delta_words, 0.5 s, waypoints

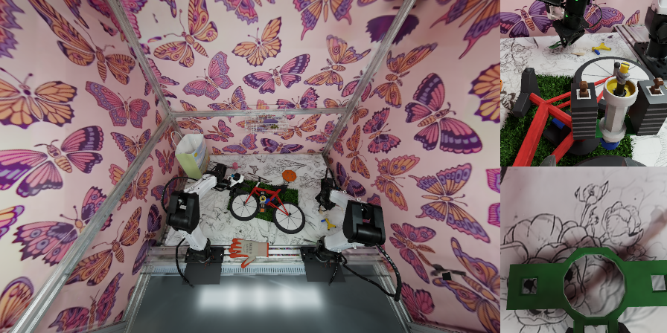R 462 852 392, 35 92 20, 59 -6 -80, 24. L -31 684 401, 96 25 -14, -15 0 -99, 41. Camera 883, -1 77 64, 100 2 0

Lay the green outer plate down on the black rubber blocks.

R left 107 up 81 away 35 ccw 37 tipleft 5 close 24 L right 0 tipaway 0 close 1
